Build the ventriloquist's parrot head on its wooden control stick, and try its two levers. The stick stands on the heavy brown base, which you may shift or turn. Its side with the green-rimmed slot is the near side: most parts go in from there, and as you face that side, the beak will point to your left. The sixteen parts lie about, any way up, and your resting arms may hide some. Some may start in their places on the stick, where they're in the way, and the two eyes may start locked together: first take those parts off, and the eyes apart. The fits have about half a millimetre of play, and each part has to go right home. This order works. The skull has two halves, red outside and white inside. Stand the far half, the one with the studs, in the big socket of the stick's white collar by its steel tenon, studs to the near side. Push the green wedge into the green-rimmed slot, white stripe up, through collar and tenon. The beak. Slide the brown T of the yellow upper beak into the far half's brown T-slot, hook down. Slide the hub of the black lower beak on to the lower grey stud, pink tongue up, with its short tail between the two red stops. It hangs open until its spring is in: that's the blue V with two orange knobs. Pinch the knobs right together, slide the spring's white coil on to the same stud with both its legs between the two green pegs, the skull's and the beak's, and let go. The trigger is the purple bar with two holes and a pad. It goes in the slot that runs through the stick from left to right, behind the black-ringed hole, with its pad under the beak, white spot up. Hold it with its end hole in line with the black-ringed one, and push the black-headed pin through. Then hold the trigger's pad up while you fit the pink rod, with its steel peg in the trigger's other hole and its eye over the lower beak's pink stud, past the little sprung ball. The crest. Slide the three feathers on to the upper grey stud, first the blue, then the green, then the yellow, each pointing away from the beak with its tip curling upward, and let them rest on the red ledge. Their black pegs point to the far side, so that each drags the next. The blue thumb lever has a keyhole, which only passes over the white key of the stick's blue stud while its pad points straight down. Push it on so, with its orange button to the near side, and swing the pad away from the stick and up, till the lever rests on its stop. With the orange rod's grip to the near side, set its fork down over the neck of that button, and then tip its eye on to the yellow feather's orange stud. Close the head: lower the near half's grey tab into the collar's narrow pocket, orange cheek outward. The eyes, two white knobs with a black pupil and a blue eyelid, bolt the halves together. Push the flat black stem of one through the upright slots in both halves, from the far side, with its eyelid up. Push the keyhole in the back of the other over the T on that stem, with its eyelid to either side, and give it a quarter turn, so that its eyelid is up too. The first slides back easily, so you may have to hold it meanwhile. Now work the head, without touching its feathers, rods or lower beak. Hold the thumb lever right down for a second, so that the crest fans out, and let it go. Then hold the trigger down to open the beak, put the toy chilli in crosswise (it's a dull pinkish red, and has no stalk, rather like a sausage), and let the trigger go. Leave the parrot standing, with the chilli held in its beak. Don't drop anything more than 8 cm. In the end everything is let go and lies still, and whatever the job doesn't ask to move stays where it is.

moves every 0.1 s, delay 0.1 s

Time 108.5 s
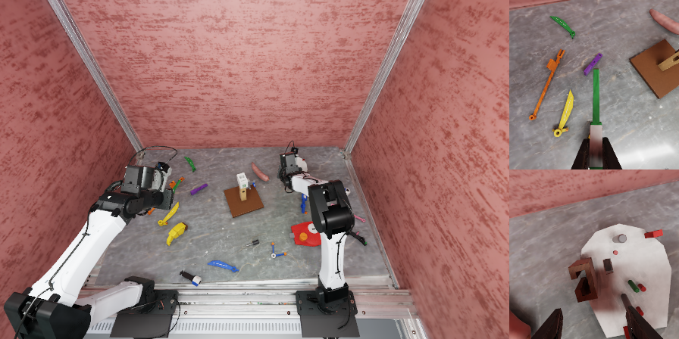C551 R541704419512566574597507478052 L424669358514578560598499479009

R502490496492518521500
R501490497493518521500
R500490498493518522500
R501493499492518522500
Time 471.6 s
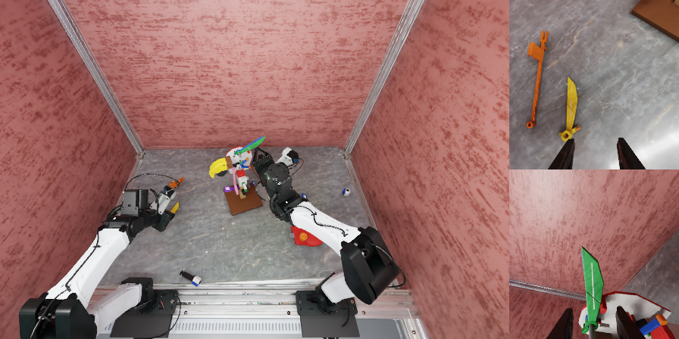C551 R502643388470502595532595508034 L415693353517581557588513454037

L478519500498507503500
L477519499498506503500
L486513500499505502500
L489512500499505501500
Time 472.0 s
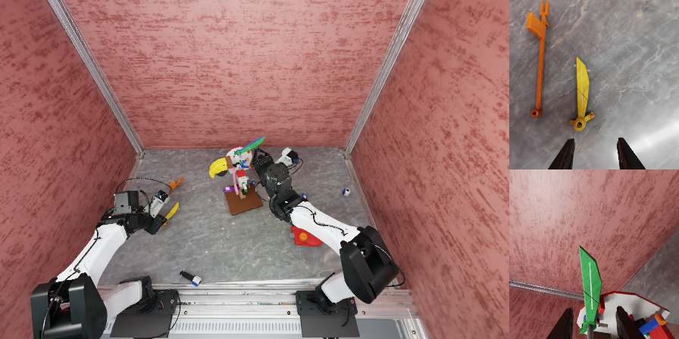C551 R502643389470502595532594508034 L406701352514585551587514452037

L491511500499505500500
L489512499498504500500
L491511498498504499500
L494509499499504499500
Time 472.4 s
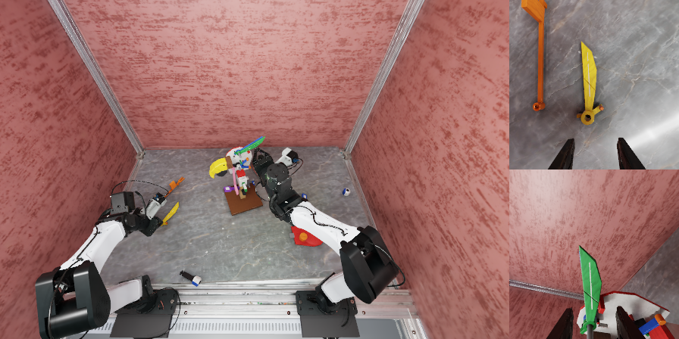C551 R502643389470502595532594508034 L401705351513587547586514450037

L496507500500504499500
L497505500501504498500
L498505500500503498500
L498505499500503498500
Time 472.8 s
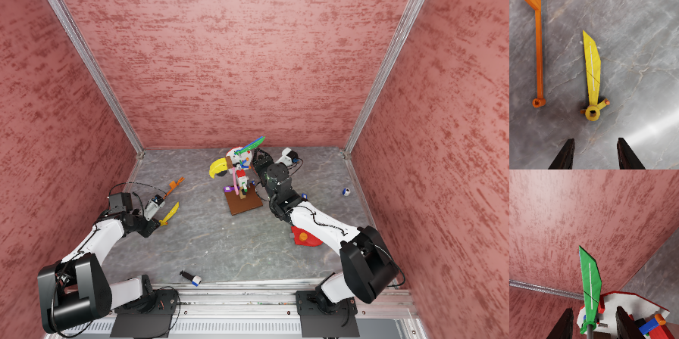C551 R502643389470502595532594508034 L398707350512589545585515449037

L498506499500503498500
L499503500501502498500
L501502501501502497500
L504501501501502497500
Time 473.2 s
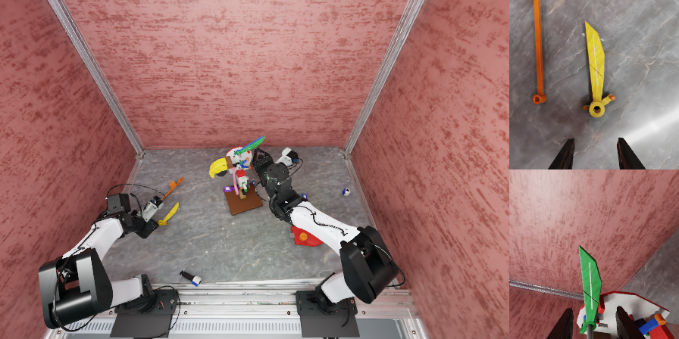C551 R502643389470502595532594508034 L396709350512589544584515448037

L504500501501501497500
L504499501501501497500
L504499501501501497500
L504499501501501497500
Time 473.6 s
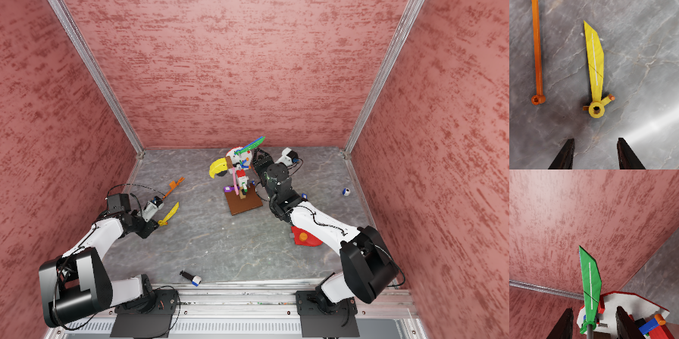C551 R502643389470502595532594508034 L396709350512589543584514447037

L502499500
hold
hold
hold
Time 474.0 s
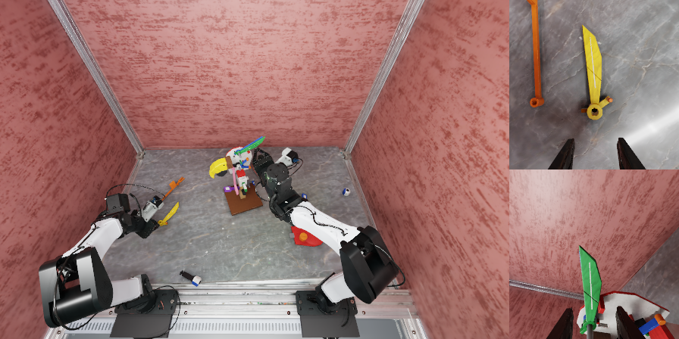C551 R502643389470502595532594508034 L397709350515589544584513447037

hold
hold
L502509504501500500500
L504516507501501500500
L504516507
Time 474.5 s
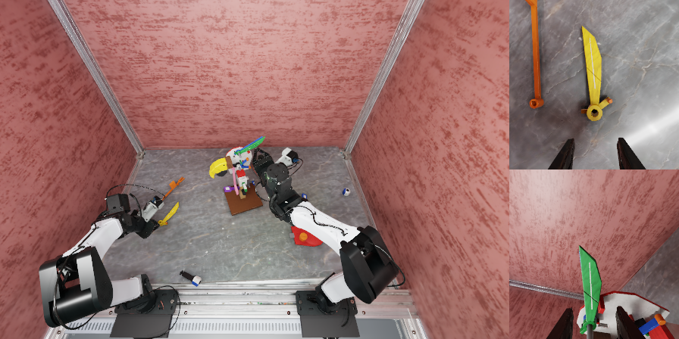C551 R502643389470502595532594508034 L397709350515588544584513447037

L503513510
L502508512504500501500
L502509512504500501500
L502508509
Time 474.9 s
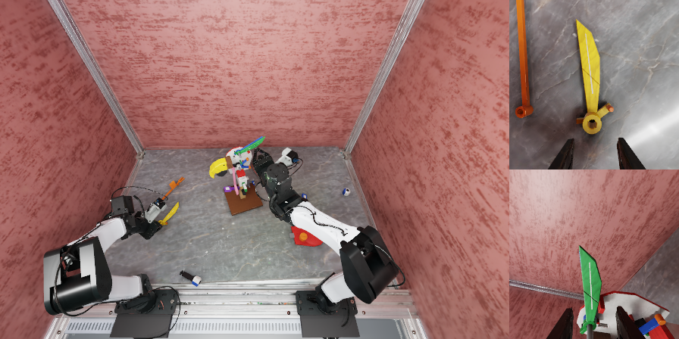C551 R502643389470502595532594508034 L398715352516588544583513445037

L501506509
L501505509
L502506508
L503508507
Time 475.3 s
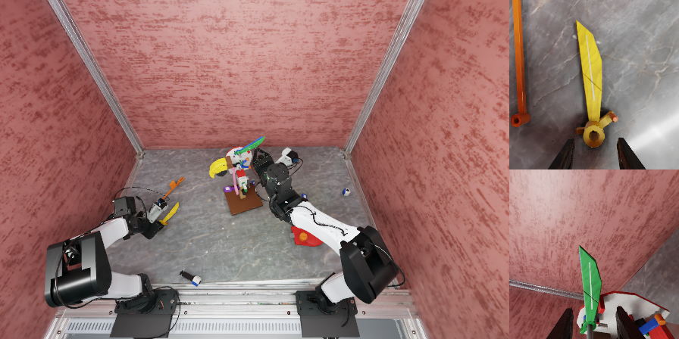C551 R502643389470502595532594508034 L398718354516588545582514445037

L502507506
L501504505
L500501504
L500500503
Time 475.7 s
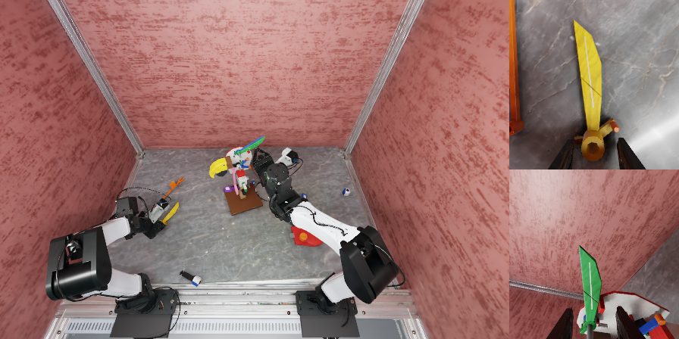C551 R502643389470502595532594508034 L398720355516588545582513445037

hold
hold
hold
L499502499
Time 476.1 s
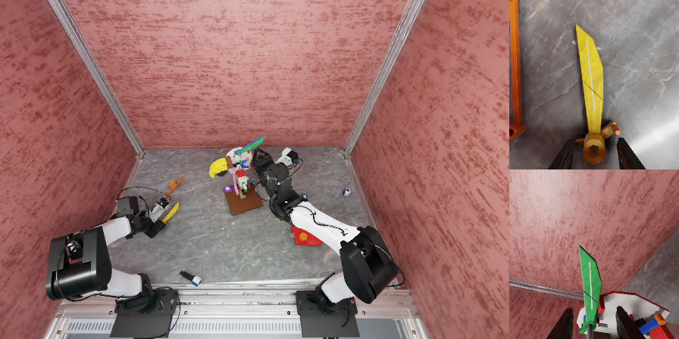C551 R502643389470502595532594508034 L399720356516587547583514446037

L499501499
L499501498
L499501498
L500501498
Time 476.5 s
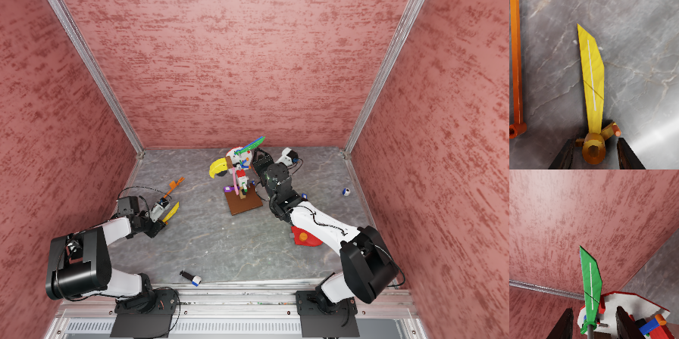C551 R502643389470502595532594508034 L399720356515587547583514446037

hold
L500501499499500500463
L500501499499500500463
L501502497499500500483
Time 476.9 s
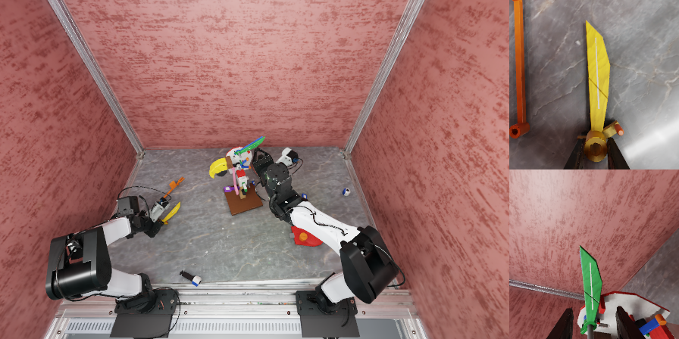C551 R502643389470502595532594508034 L398719356514587547583515446018

L501502497499500500483
L501502497499500500483
L501501497
L501501497
L501501497
L501501497
L501501497
L501501498
hold
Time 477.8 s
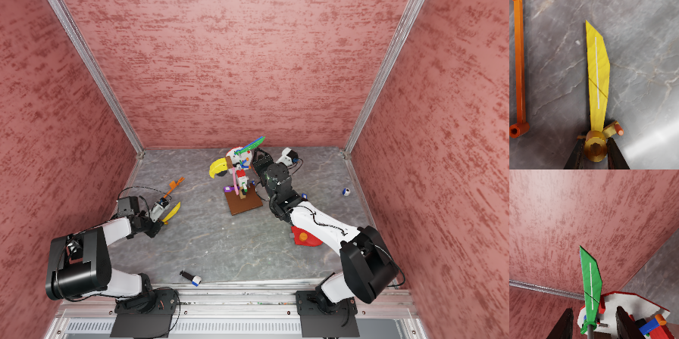C551 R502643389470502595532594508034 L398720356514587547583516447018

hold
R500498499503496499500 L504487494
R500497499506492498500 L508474490500500501490
R500495498509489497500 L512462487504500505490
R500496497510488496500 L512455491510499508490
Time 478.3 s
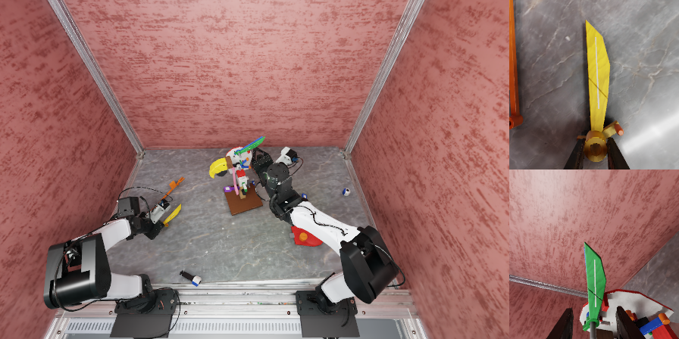C551 R501642388467501594532594510034 L400718353514588545583514445018

R501498497508490497500 L508464495509498507490
R499497495509489497500 L504472497509496508490
R499497493510488496500 L501476499509494509490
R499499493511487495500 L502472500512494511490
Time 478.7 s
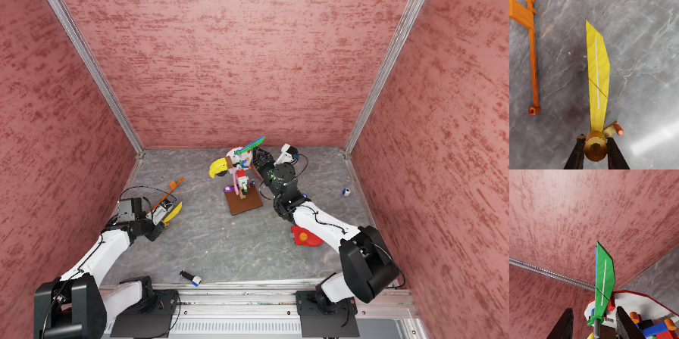C551 R501641388457495590534592522034 L405707348507586551580526445018

R499499492512486495500 L500466502515493512490
R498499491513486495500 L501463505518492511490
R498501490513485495500 L503462507519492510490
R498502489513485494500 L505460508520493508490
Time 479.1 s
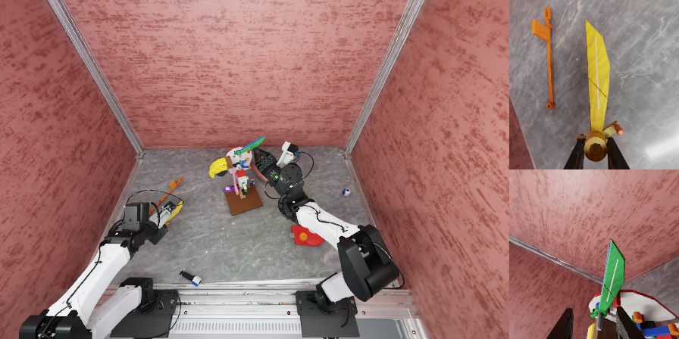C551 R501640387448489584534588533034 L408700346498581559576539449018

R498501488514485494500 L505458509521492507490
R501505488516484492500 L508456511522492505490
R504511489517483490500 L512454512523493504490
R507519490518483488500 L514452513524493502490
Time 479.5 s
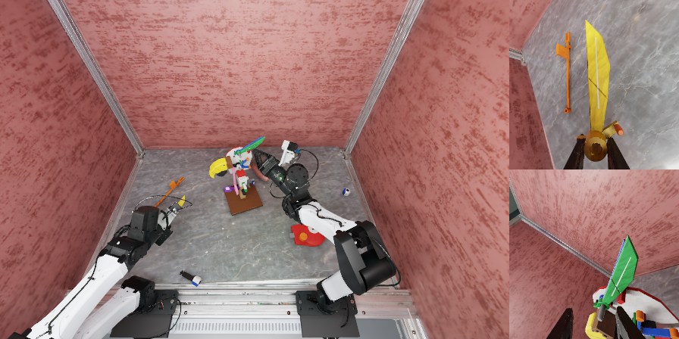C551 R501640386435482573533580550034 L414691345491569571571555455018

R507522488519482488500 L515448514526493501490
R506524486520481487500 L519444516527494497490
R506526485520481487500 L524440518528495494490
R509530491517484488500 L526438518527496492490
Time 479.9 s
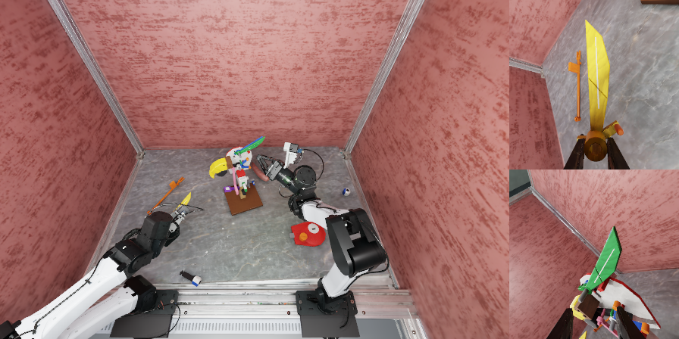C551 R503646386424480562533570563034 L420686345489560579566564460018

R512535497513488489500 L529436518527496490490
R510526498509492492500 L520444517523495489490
R510524502509493493500 L522447516522496488490
R511523505510493493500 L526446516522497487490
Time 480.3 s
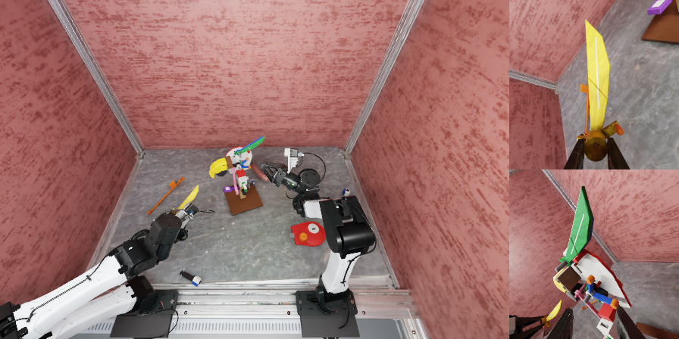C551 R507659387414484549531559574034 L429677347492546588564570469018

R510518505508495494500 L535442515523499486490
R508512501505497496500 L538439515524500485490
R504501495504498498500 L536438516524500484490
R503497496504499499500 L534439516524500484490
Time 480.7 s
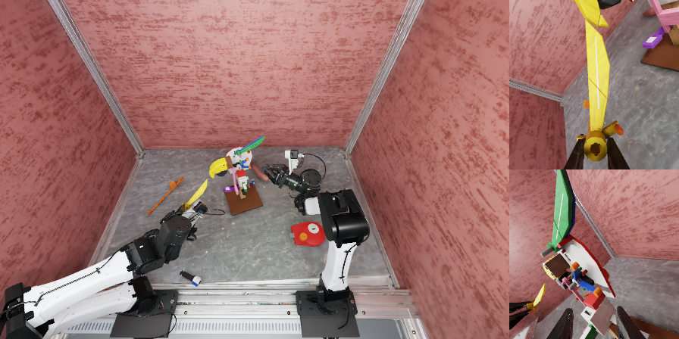C551 R509665390412486544530554578034 L438672348496537593564572474018

R504498497 L534438516523500484490
R504498498 L535437515523501484490
R504499499 L534450515518502492490
R504500499 L531464514514504500490
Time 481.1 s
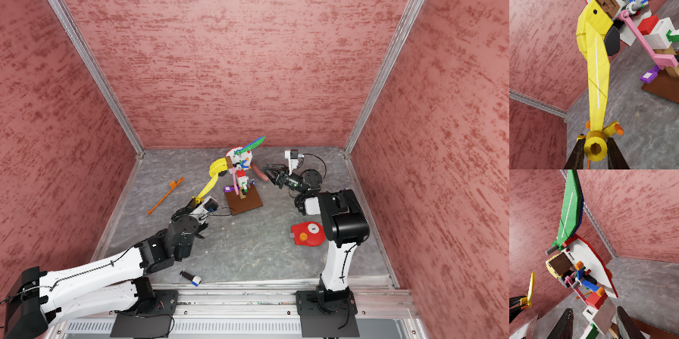C551 R509664389411485543530551580034 L450665352502523597565574481018

R502500499 L530476514510504507490
L530483513508505510490
L535473519512504507490
L538461524517504502490
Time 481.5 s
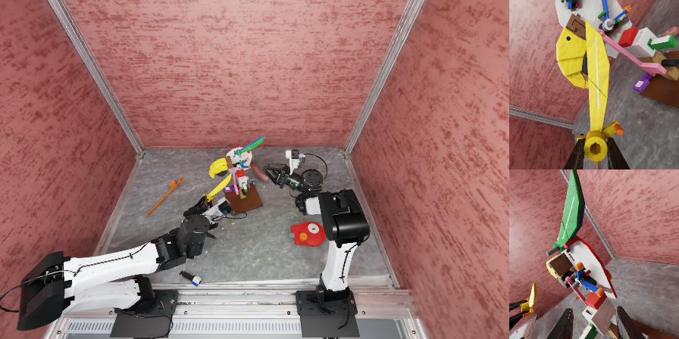C551 R509664389411485543530551581034 L458667355504522598550584479018

L541450528521503497490
L538437526526504489490
L535427523529505483490
L523433515524504481490
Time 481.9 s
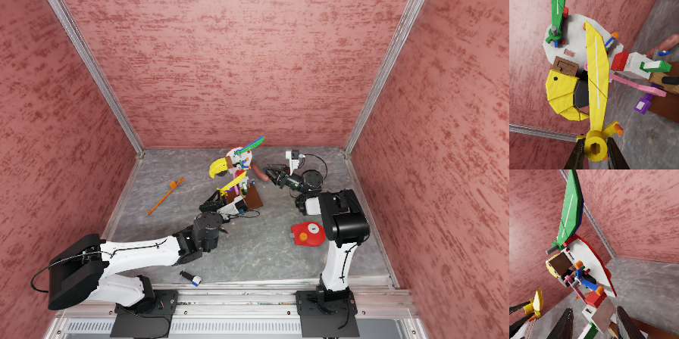C551 R509664389411485543530551580034 L469665361507512599540591486019

L513440510519503482490
L513439511521503481490
L519436515524504481490
L518442514521504482490
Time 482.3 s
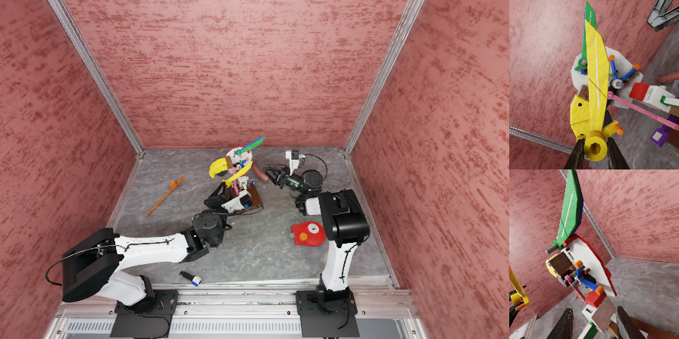C551 R509664388411485543530551580034 L475656364511497599547588497019

L517454515517503489490
L515464517514502495490
L518475522512501501490
L518483523510501504490
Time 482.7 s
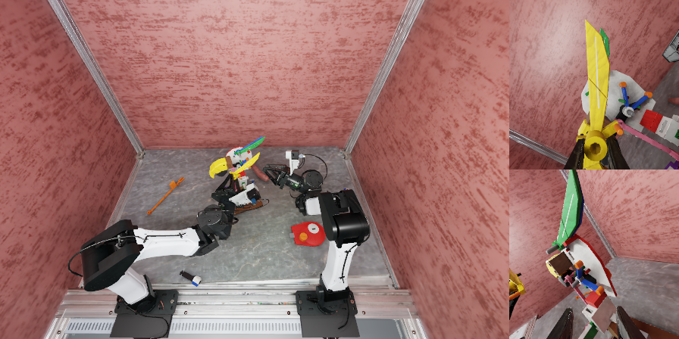C551 R509664388411485543530551581034 L481651368513488598548588505019

L515481518510501502490
L510476517510501499490
L507473516510501496490
L504472516510500495490
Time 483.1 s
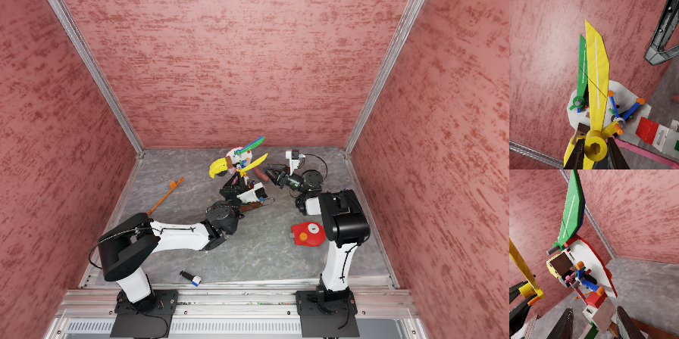C551 R509664388411485543530551581034 L486655374514488598538592506019

L503473515509500494490
L503474513509501494490
L503474513509501494490
L503475513509501494490
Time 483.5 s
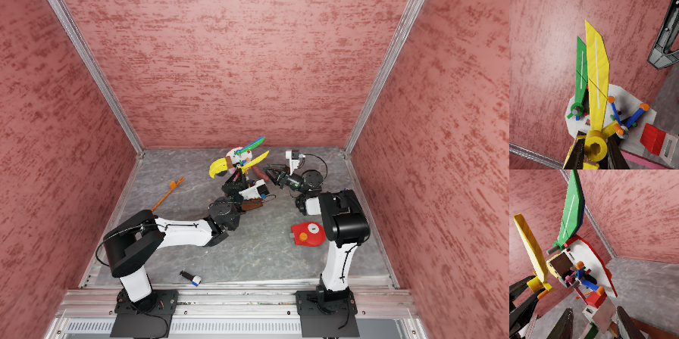C551 R509664388411485543530551581034 L487654377514487598535593508019

L503475513509501493490
L502475510508501493490
L501474507508501492490
L500473506508501491490
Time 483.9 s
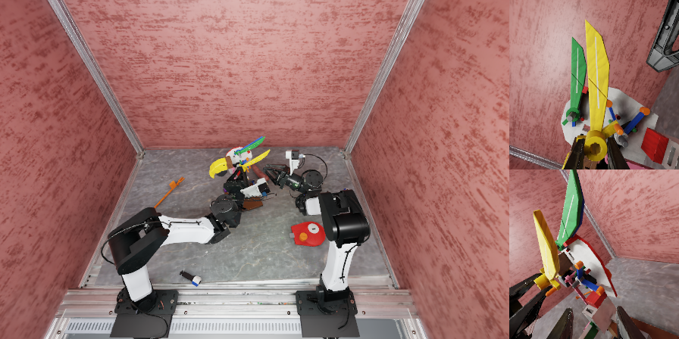C551 R509664388411485543530551580034 L487655379514487598533594508019

L500473505508501491490
L500474505508501491490
L500474505508501492490
L499477504507501492490
L499483501505501494490
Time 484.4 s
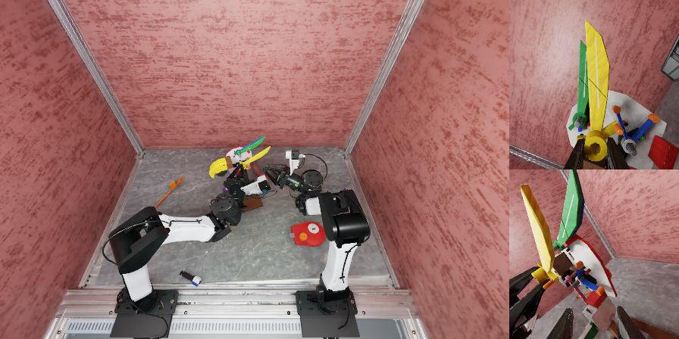C551 R509664388411485543530551580034 L488652381514483598536593511019

L500490500503501496490
L500496499
hold
hold
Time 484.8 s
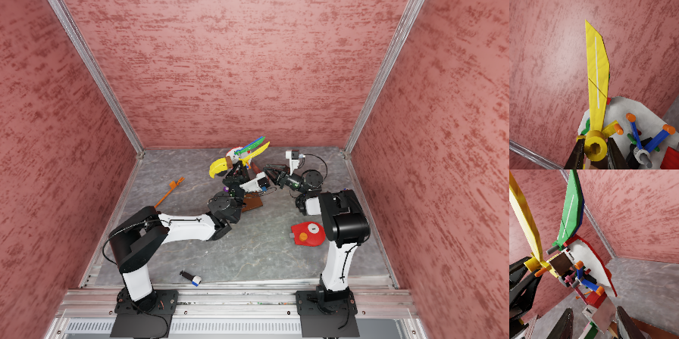C551 R509664388411485543530551580034 L488648381514479597540591514019

hold
L500502501
L500502501
L500502500
hold
L500502500
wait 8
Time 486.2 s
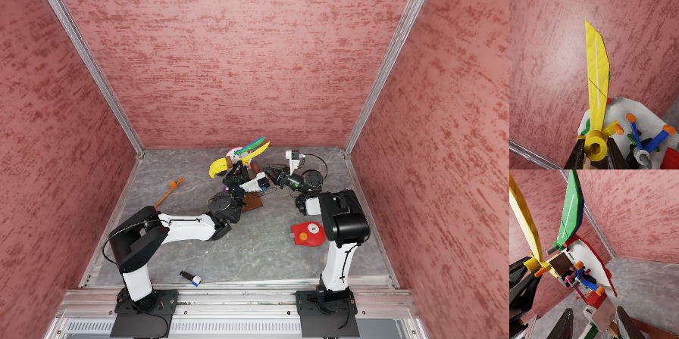C551 R509664388411485543530551580034 L488648381514479597540590514018

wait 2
L499498503501499500490
L498496506
L498496507
L498495508
L500495505
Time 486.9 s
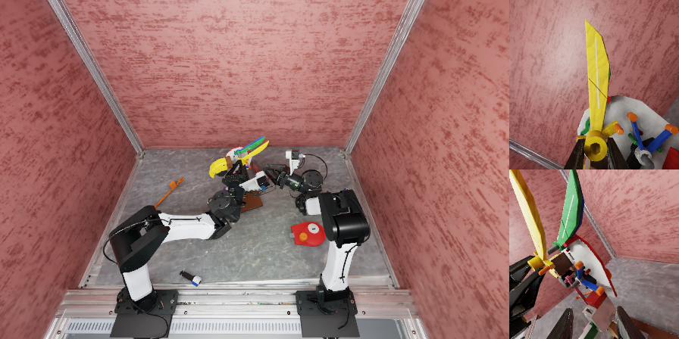C551 R509664388411485543530551580034 L487648382513479597540591515018

L502497503
L503498501
L503497501
L502497501
L502497501
L502498501
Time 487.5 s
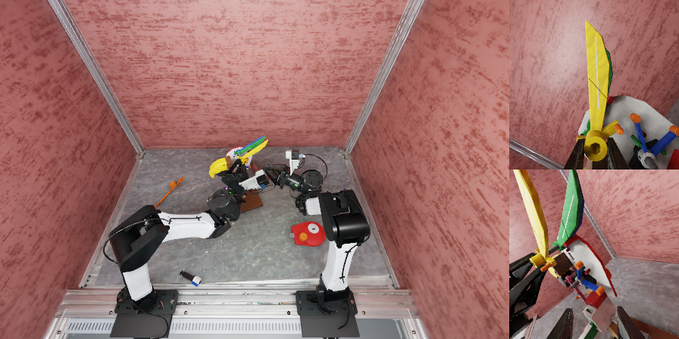C551 R509664388411485543530551580034 L487648383512479597540590515018

L501498501
hold
hold
hold
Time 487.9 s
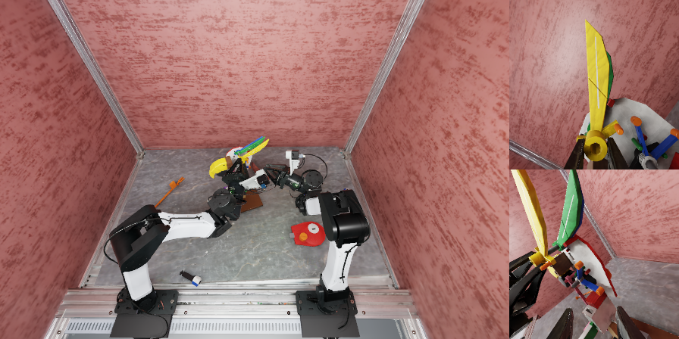C551 R509664388411485543530551580034 L487647383513478597540590515018

L500500501
L500501501501500501490
L500501502
hold
L499498501
L499496500
L499497500
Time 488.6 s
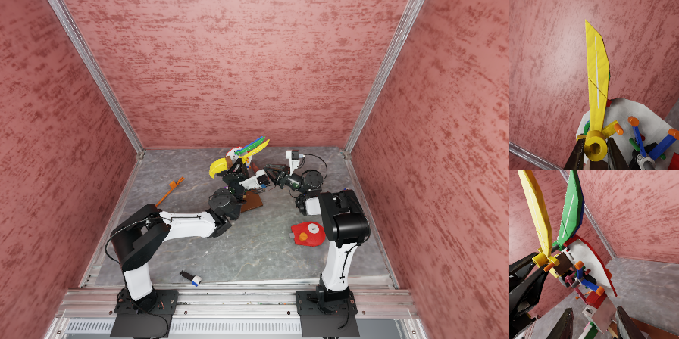C551 R509664388411485543530551580034 L487648384514479597539591515018

L499497500
L499498500
L498499500
L498498500
L497498499
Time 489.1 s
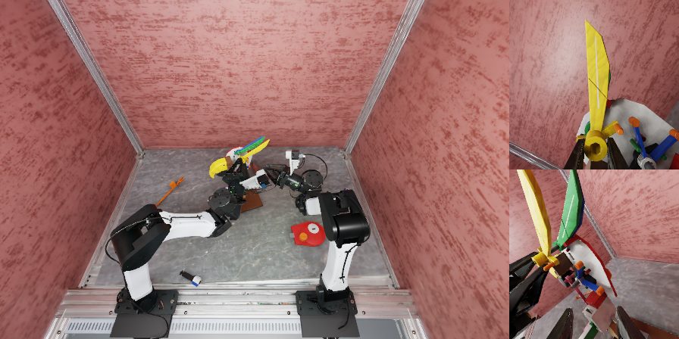C551 R509664388411485543530551580034 L487648384514478597539591515018

L498499500
L498498500
L498498500
L498499500
L497499501
L497499501
L498500501
hold
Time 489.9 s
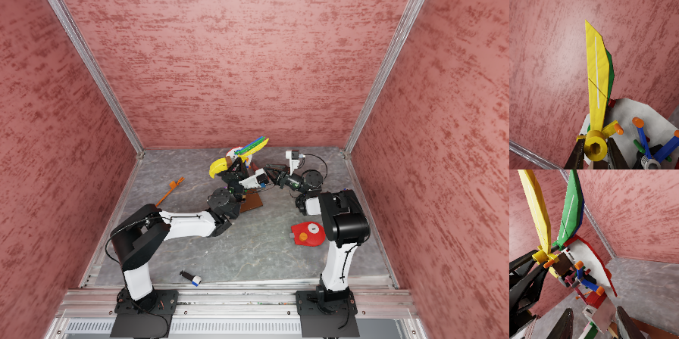C551 R509664388411485543530551580034 L487647384513477596539591516018

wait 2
L499501502
L498500505
L498500506
L498500508
L497500509
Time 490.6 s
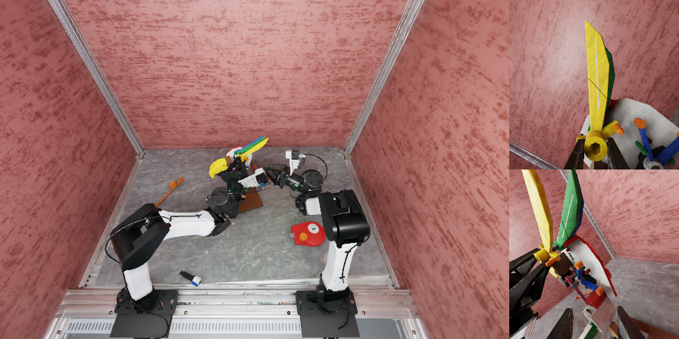C551 R509664388411485543530551580034 L486647385514477596539591516018

L498500508
L498500508
L498500508
L498500507
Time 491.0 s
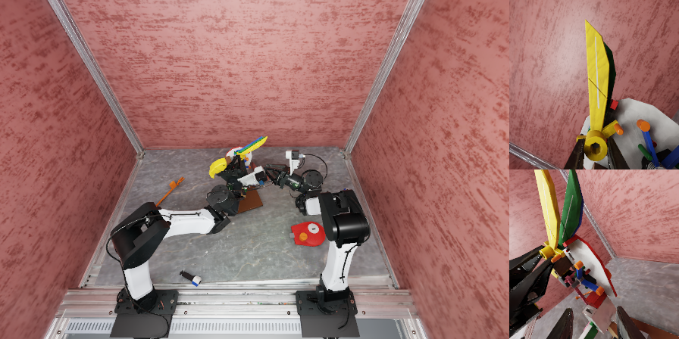C551 R509664388411485543530551580034 L485647387514477596538591516018

L498501506
L498500506
L499500505
L499500504
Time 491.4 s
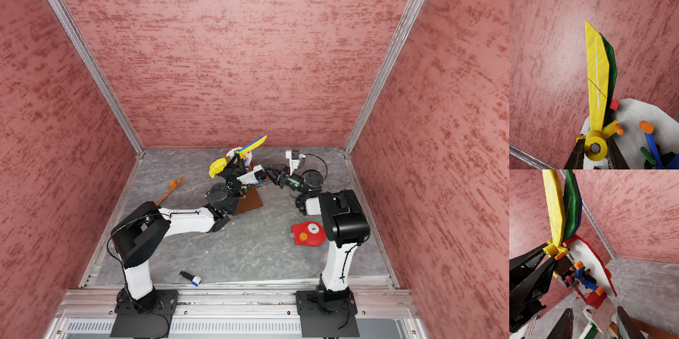C551 R509664388411485543530551580034 L485647388514477596538591516018

L499500503
L499500503
L499501503
L499501503
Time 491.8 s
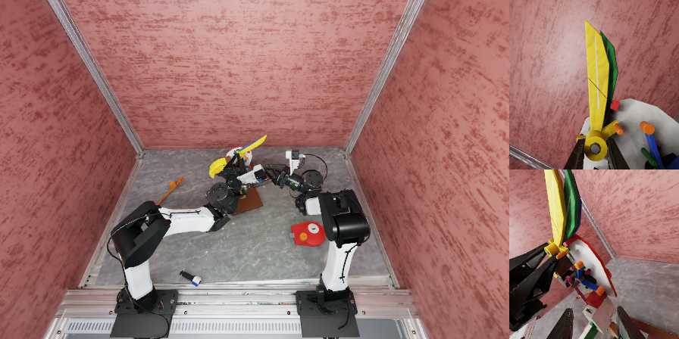C551 R509664388411485543530551580034 L485647389514477596539591516018

L499501502
L499501502
L499500501
L499501501
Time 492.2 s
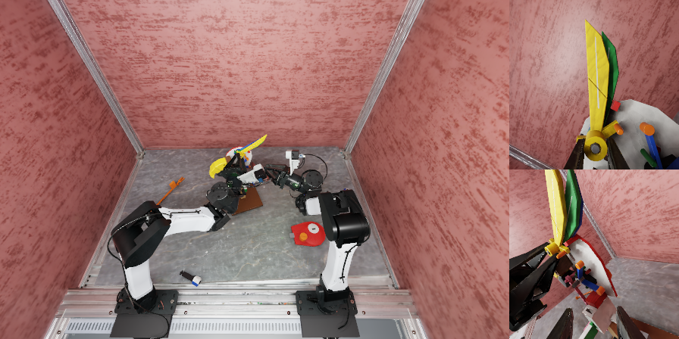C551 R509664388411485543530551580034 L485647389514477596540590516018

L499501501
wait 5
L499500501498499506514
L500500500496500511514
L500500500495500514513
L500499497494501516500
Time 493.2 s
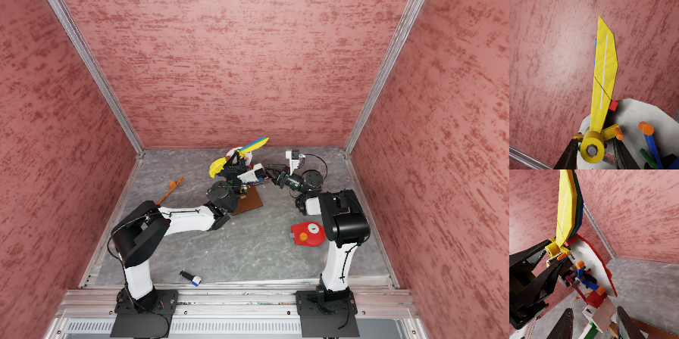C551 R509664388411485543530551580034 L485648390514480597536592514031

L500498497496501513500
L501498497497501509500
L501498498499501506500
L501497498499501505500
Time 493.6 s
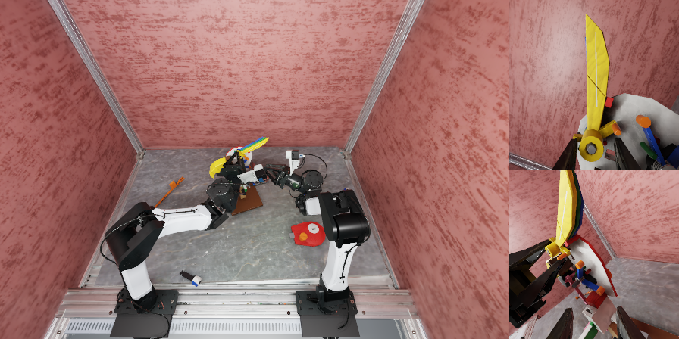C551 R509664388411485543530551580034 L485648390515484598528595511032

L501497497500501504500
L501497497499502504500
L501497497500502504500
L501497497500502504500
